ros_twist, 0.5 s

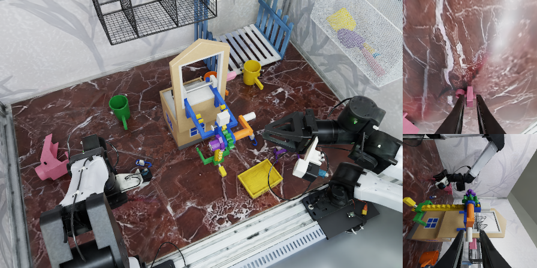R 150 -100 286, 39 92 1, -2 -1 100, 27. L 244 293 30, 0 2 -100, -100 -5 -1, 22. Camera -105 181 857, 47 -21 -86, -40 -92 0

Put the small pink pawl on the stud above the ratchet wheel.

right_twist: {linear: {x: 0.000, y: 0.000, z: 0.000}, angular: {x: 0.00, y: 0.00, z: 0.00}}
right_gripper: {position: 0.027}
left_twist: {linear: {x: -0.011, y: 0.000, z: 0.046}, angular: {x: 0.01, y: 0.04, z: -0.02}}
left_gripper: {position: 0.000}
